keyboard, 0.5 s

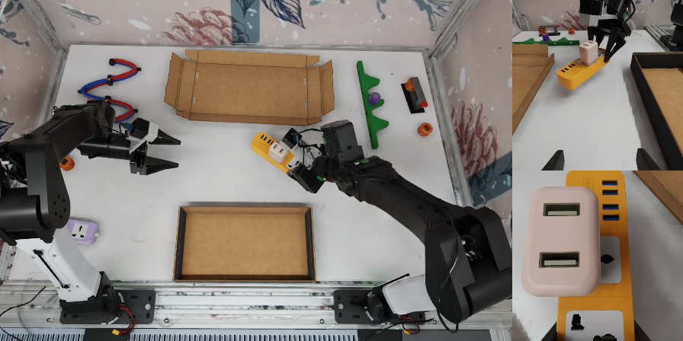R 119 785 335, -47 80 38, 61 -1 79, 48. L -170 719 340, 97 26 0, 0 0 -100, 54. Camera 847, 2 92 38, 100 -2 0

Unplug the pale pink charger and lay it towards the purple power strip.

R> a36 f3 w6 k1 q19 l1 x43 L> d8 f4 w5 i1 q1 x1
